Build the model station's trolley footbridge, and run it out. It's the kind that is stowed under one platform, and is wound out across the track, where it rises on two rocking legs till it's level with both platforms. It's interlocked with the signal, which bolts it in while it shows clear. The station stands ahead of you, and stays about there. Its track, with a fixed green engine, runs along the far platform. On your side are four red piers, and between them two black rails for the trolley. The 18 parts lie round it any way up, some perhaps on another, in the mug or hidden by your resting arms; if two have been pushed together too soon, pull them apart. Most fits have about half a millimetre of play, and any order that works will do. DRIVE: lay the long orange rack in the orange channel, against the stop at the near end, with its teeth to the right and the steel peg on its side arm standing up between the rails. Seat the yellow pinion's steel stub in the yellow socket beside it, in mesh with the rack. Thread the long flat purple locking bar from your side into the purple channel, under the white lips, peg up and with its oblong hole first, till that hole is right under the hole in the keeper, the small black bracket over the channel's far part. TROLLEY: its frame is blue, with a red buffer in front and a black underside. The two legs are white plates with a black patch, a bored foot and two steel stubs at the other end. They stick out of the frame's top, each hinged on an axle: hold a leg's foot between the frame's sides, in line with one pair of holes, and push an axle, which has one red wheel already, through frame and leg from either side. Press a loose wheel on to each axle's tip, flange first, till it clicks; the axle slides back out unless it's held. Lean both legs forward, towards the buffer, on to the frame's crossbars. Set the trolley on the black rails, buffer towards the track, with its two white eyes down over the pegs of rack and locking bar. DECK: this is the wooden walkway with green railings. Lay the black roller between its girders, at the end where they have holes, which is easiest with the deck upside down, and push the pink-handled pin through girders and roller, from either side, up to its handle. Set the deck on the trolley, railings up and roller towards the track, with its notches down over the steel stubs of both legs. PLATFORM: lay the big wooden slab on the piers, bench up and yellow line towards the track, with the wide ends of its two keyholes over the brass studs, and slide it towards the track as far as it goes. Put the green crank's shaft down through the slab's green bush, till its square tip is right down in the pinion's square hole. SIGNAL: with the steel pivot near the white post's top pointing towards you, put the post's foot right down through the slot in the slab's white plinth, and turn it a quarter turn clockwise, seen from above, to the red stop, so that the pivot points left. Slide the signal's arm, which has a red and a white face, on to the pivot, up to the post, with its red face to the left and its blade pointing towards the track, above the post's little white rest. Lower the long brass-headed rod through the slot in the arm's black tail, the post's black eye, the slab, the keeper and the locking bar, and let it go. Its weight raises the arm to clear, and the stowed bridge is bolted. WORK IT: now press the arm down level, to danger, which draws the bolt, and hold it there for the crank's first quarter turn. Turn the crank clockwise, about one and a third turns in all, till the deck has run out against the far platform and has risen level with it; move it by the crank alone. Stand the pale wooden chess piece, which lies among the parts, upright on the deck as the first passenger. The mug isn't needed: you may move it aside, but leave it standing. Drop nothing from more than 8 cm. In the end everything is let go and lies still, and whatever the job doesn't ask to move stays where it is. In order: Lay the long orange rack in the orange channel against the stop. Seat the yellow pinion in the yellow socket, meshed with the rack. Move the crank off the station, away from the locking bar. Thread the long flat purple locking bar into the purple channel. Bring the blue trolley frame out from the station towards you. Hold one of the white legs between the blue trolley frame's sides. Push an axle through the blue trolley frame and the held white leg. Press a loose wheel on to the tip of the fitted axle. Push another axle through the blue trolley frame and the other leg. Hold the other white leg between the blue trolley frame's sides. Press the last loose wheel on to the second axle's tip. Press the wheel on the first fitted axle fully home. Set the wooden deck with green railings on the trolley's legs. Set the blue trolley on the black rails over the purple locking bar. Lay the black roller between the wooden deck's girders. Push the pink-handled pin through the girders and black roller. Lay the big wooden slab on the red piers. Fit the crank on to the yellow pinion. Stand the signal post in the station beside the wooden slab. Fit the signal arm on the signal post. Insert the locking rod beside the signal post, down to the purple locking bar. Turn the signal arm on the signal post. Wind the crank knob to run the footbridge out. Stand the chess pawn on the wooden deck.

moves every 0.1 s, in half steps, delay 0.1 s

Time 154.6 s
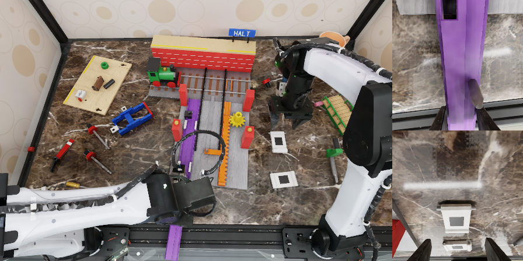C564 R563661330499596471600500497061 L483668269502600497599498488034

L497510503
L494510502
L494510502
L494510502
L494510502
L494510502
L494510502
L493510501
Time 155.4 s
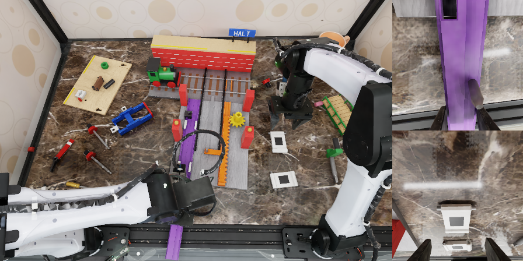C564 R563661330499596471600500497061 L484669270503600498599497488034

L494508500
L493504498
L493504498
L493504498
L493504498
L493502498
L493502498
L493502498
L494502500
L494502500
L494502500
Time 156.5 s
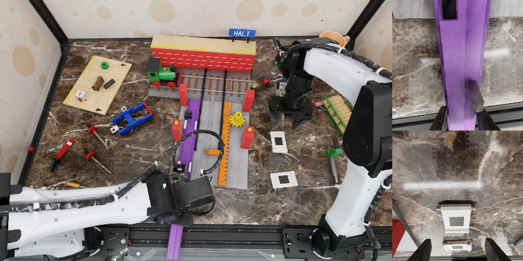C564 R563661330499596471600500497061 L483670270503600498599496488034

L495502497
L495502497
L495502497
L495502497
L495502504498500501500
L495502510496500498500
L495502510
L499500511
L503500513
L505500515
L506498519
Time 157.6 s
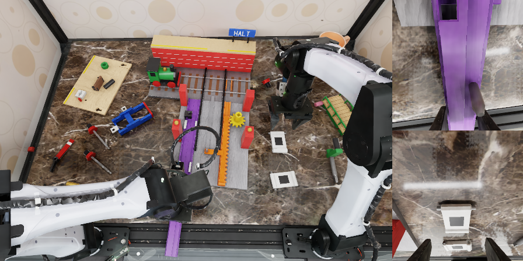C564 R563661330499596471600500497061 L482670271504600495599496488034

L507498523
L508496525
L509494529507498496500
L509494532509498498500
L509494532510498499500
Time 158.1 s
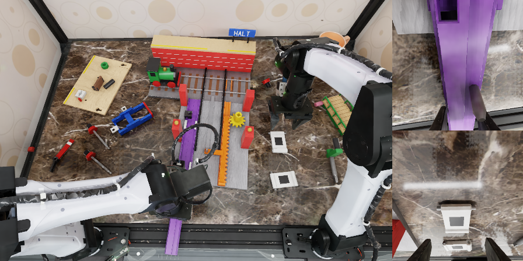C564 R563661330499596471600500497061 L482671272504600492599495487034

L509496535510498499500
L507496539511498498500
L506496537513498499500
L508496543513496499500
L509496547516496500500
